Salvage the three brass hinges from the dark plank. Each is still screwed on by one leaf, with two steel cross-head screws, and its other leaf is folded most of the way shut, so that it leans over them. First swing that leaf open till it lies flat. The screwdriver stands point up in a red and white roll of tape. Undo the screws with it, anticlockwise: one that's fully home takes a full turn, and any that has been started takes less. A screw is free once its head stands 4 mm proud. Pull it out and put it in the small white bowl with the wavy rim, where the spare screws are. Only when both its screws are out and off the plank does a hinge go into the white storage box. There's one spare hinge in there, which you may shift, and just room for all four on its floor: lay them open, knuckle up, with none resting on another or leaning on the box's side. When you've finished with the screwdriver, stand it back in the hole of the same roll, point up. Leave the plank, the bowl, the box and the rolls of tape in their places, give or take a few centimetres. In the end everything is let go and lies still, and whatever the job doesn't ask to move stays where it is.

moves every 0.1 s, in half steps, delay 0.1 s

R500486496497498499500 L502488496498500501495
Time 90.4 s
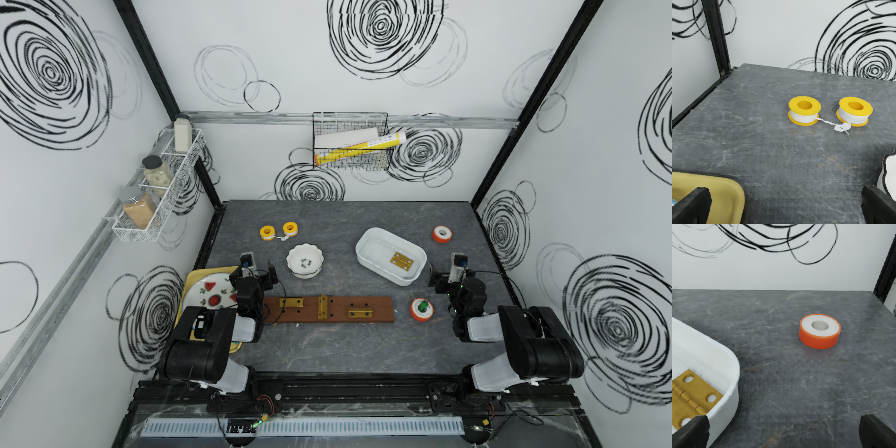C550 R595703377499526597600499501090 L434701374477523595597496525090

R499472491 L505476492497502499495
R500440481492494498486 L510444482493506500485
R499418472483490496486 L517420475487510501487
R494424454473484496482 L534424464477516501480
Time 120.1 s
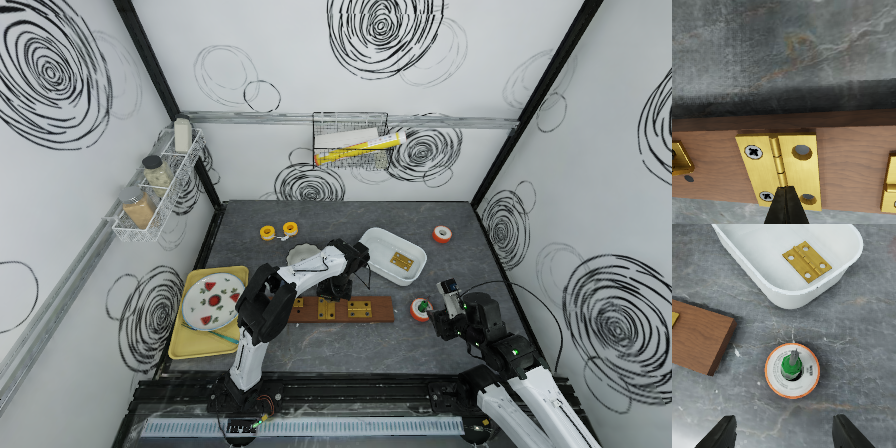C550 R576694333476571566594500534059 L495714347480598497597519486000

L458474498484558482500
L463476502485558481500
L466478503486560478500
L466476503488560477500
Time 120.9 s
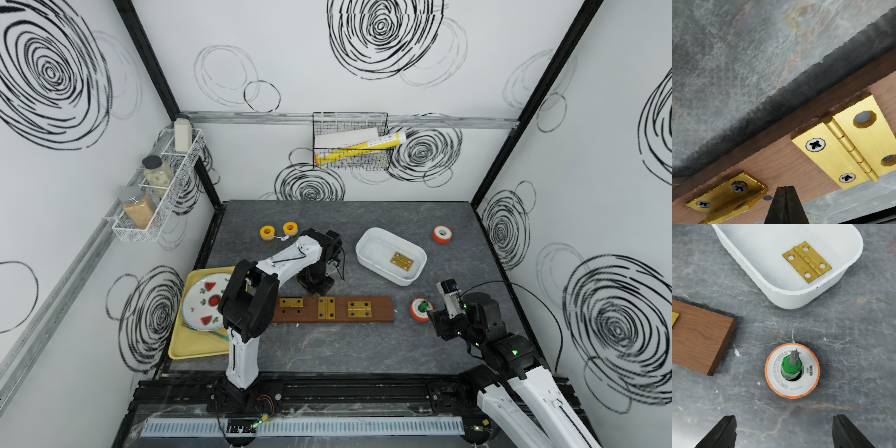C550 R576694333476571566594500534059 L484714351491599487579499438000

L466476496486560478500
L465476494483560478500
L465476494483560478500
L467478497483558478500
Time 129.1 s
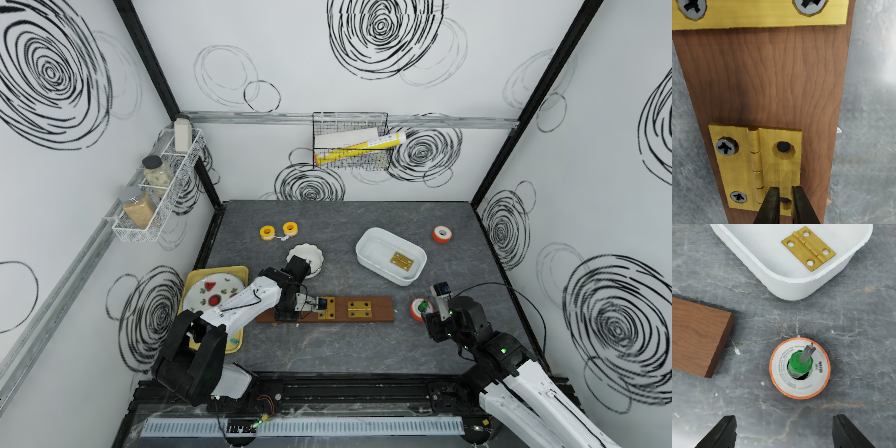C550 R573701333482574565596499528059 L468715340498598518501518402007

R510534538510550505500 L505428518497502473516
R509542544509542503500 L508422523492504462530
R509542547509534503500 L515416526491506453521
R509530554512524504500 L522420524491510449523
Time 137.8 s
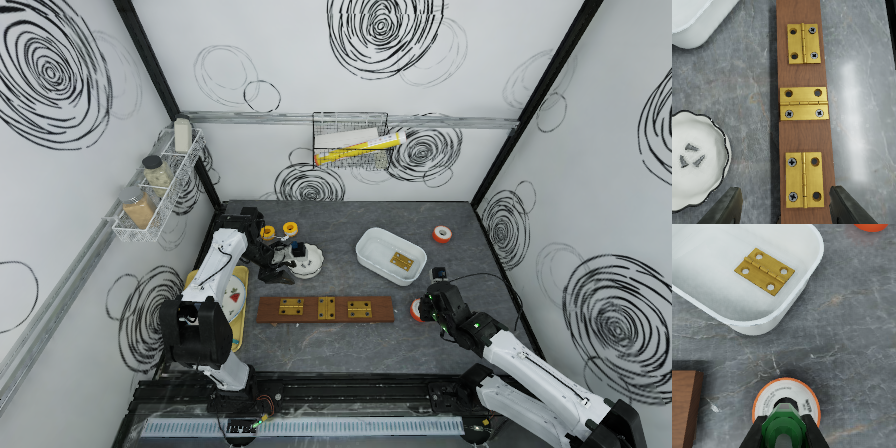C550 R574700345498572569600500503021 L473681352560580501502500400053

R484458515500500512490
R478450517500500522490
R472458516497500533490
R471468514493500540490
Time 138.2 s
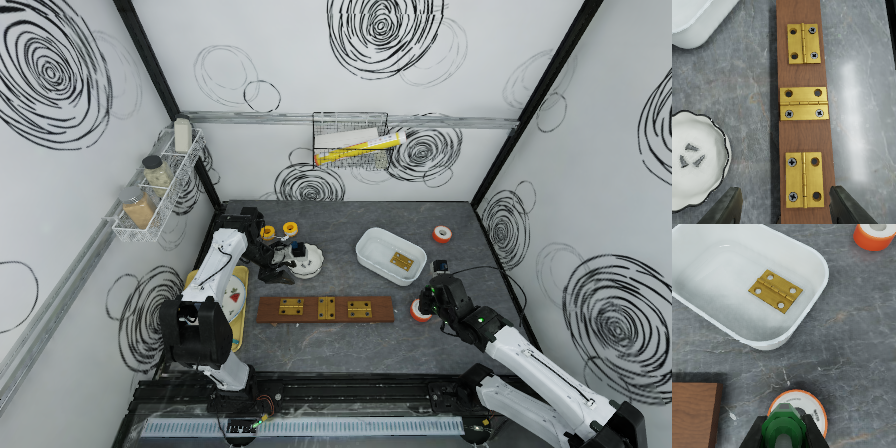C550 R571692348494570571600506503021 L473681352560580501502500400053

R463480517491500546490
R455484519492498550490
R447480525495498555490
R443472530499498558490
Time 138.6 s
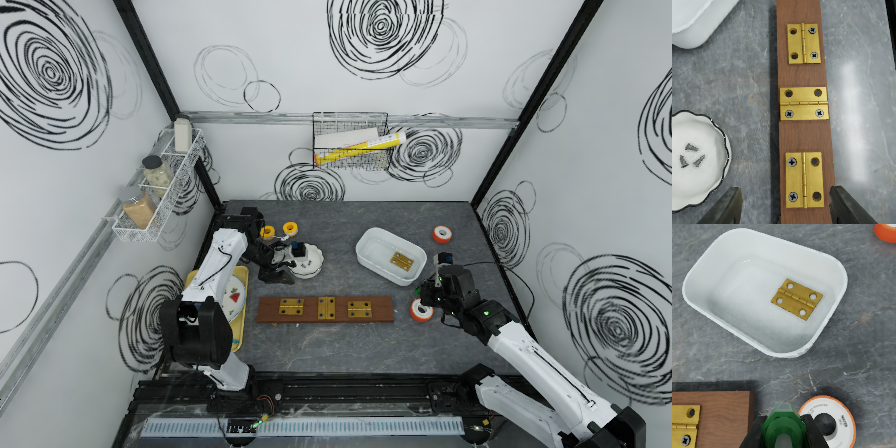C550 R568689350481570569597525502021 L473681352560580501502500400053

R439462535501498561490
R438458537503498560490
R439456539504498562490 L507498503500500493500
R439454539504498562490 L513496509500500488500
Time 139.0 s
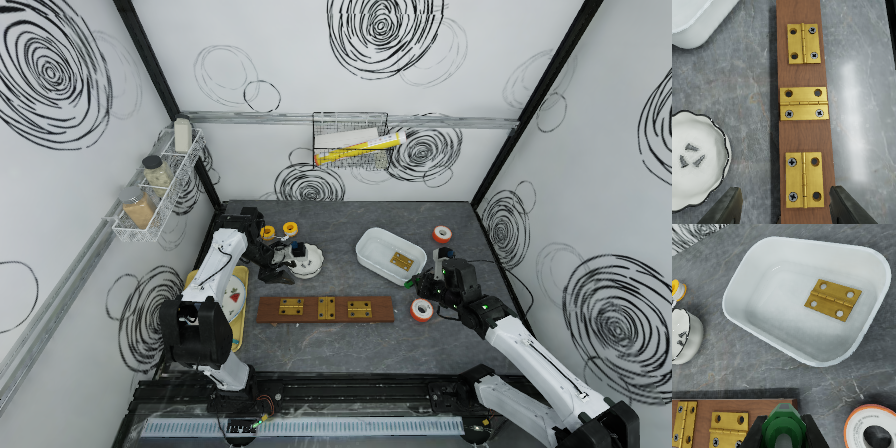C550 R562686354465565568588548500021 L473681352560580501502500400053

R441452538504500562490 L532488520500500474500
R443454537504500562490 L544484528501500464500
R445454536504498562490 L555476538501498454500
R447458536502498563490 L562470541502498448500
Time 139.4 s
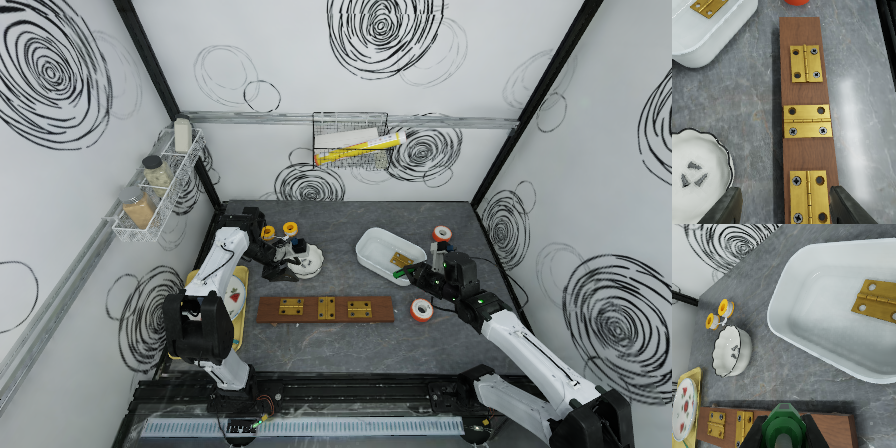C550 R555681359450553569572569499021 L477680354569572500502499400053

R448466534501498561490 L568464542502498444500
R448470531500498559490 L569464541503500441500
R450468530500498559490 L573464539501502442500
R449464528501498561490 L572468537500502441500
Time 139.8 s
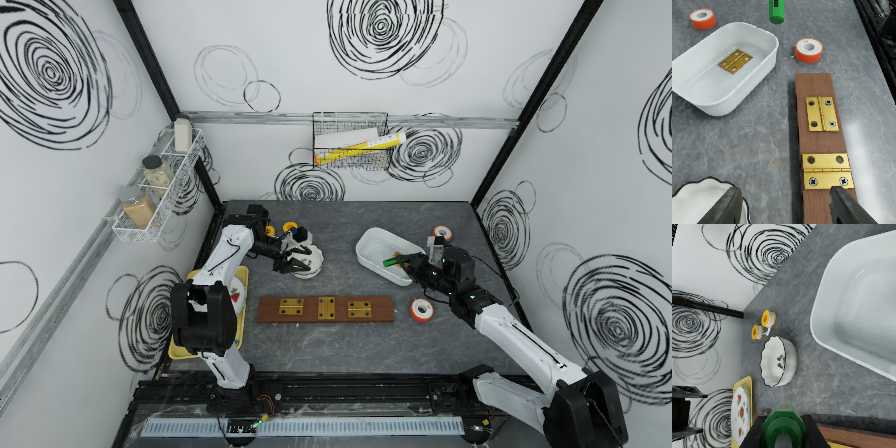C550 R548676365439538569551586498021 L486675362585552503503500400053

R451462527503498560490 L570472536498502442500
R450460525504496562490 L569472537498500442500
R450458523505496559490 L566468540499500443500
R454456520505496559490 L563462543504502443500
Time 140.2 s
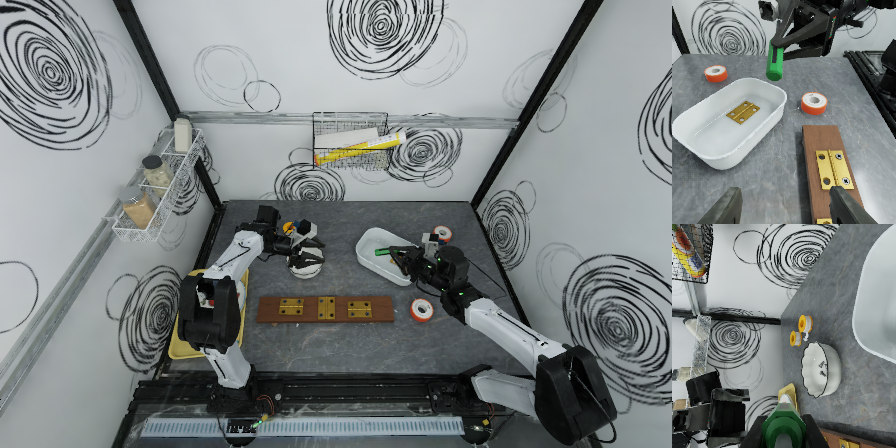C550 R542673371433522571528596496021 L496673367596528503504496400053

R463460512505496549490 L550452537509502451500
R471466507506496539490 L542450532511502457500
R483476499506498527490 L544460520510502467500
R490486495505498518490 L546472509506502477500
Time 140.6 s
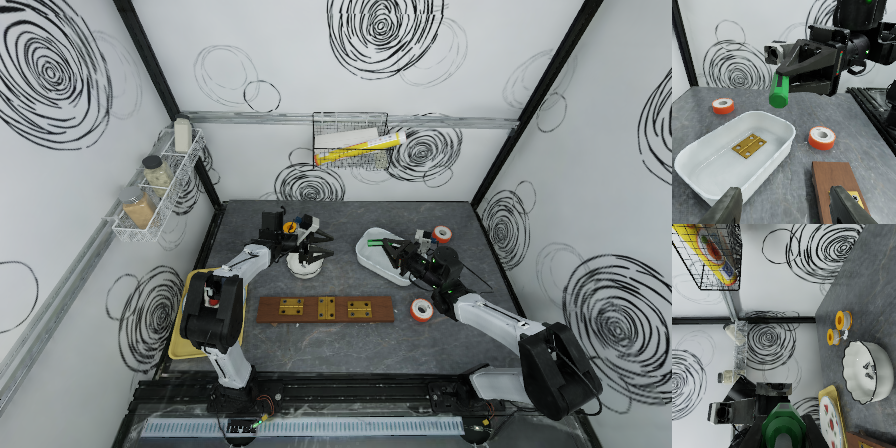C550 R537668374429507570507600497021 L502670372599510504505495400053

R493498493502498511490 L565476501506502484500
R496506493500498507490 L580476499508500490500
R496512493 L589482505508496495500
R496514493 L582486514507490496500
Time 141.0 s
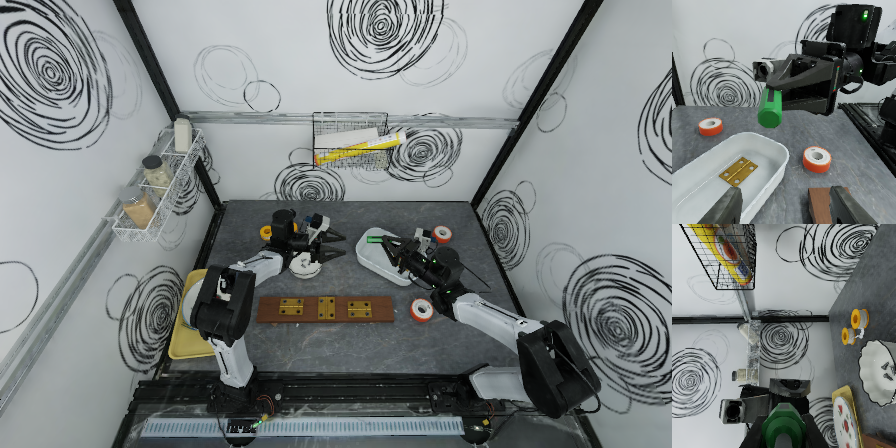C550 R537665374429502570502600499021 L512669370600503498498494400053

R496516493 L566486524507486496500
R496516493 L552488526508484497500
R497514495 L545488526508484497500
R497508495 L541490523508486497500
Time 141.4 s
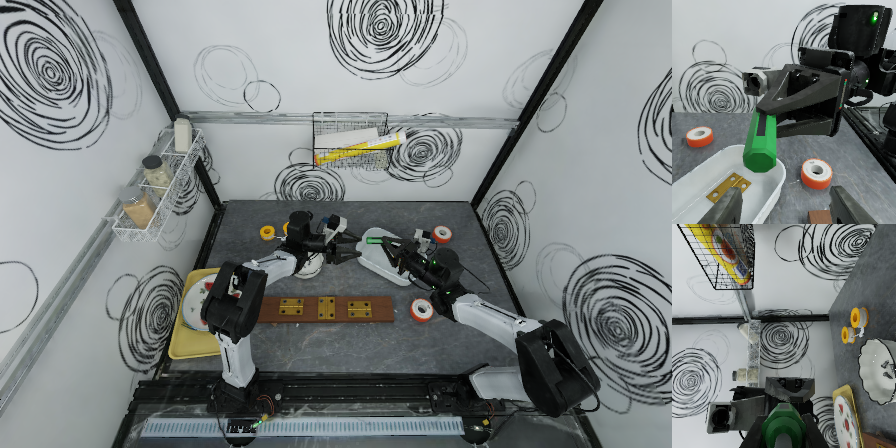C550 R536666374429502570501600498021 L522668370600503496497494400053

R497508495 L537492521505486497500
R498508497 L530496521505488497500
R497510495 L525494520505488497500
R497510495 L522490519508488497500
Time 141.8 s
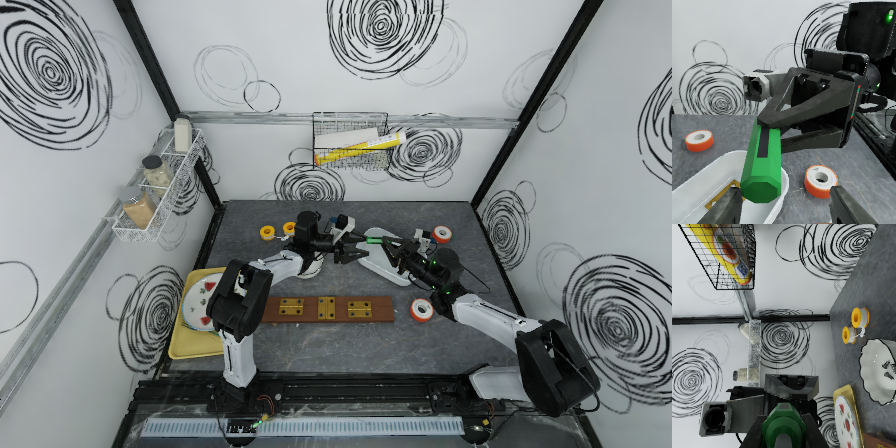C550 R536666374429502570501600499021 L527669370600503497497494400053

R497510495 L522488516508488497500
R497510495 L524488515508490497500
R497510495 L522494516505490497500
R496508498 L518496517503490498500
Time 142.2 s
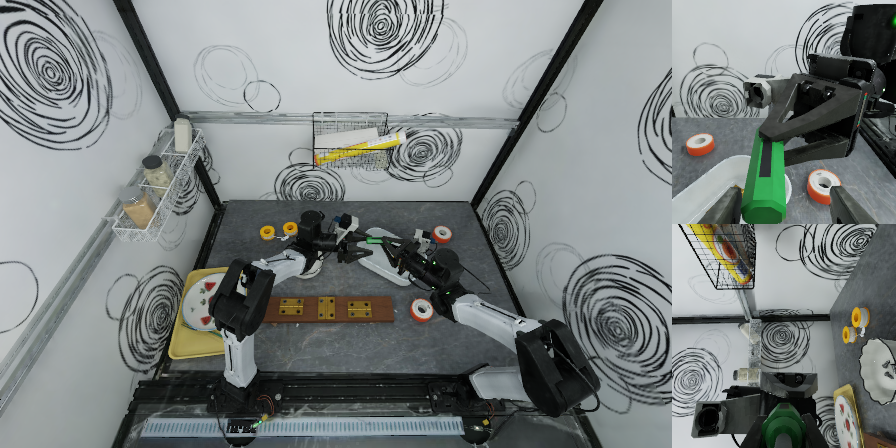C550 R536666374429502570501600499021 L530668371600503498498495400053

R497504499 L513498516503488498500
L508494516506488498500
L507492515506490498500
L506492513505490497500
